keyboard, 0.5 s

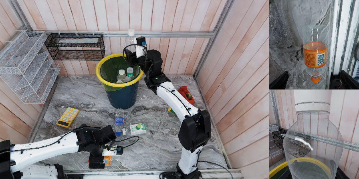R -15 439 633, -53 -12 84, 84 0 54, 54. L -154 776 210, 10 100 -1, 0 -1 -100, 90. Camera 874, 1 77 64, 100 -1 0

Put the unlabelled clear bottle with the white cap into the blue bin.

R> d1 f11 s1 i2 j1 x25 L> d17 f44 w3 i2 e1 l4
